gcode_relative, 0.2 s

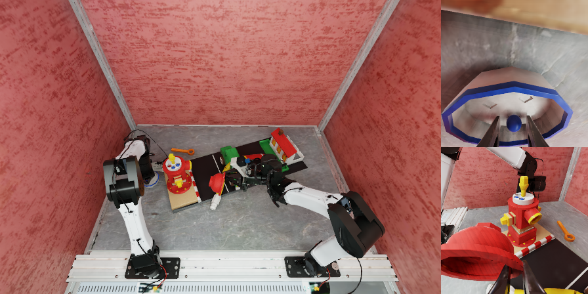R 290 29 201, 18 97 -18, 98 -18 0, 13. L 371 411 20, -14 15 -98, -87 -50 5, 28. Camera -119 58 886, 63 -1 -78, -1 -100 1

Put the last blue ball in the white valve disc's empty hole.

T1 G91 G1 X0.0 Y0.0 Z0.0 A0.0 B0.0 C0.0 S0.0
T2 G91 G1 X0.0 Y0.0 Z0.0 A0.1 B0.0 C0.0 S19.2
